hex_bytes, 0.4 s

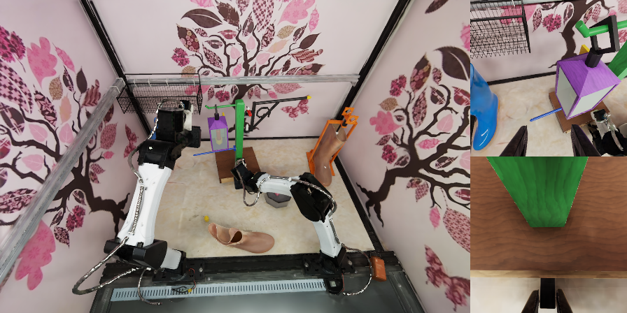R 36 861 549, -14 77 62, 98 2 20, 14. L -154 480 517, 13 50 86, 99 0 -15, 43. Camera 911, 0 77 64, 100 0 0

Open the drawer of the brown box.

5F78316577DE828839FFF80080080080080080083A
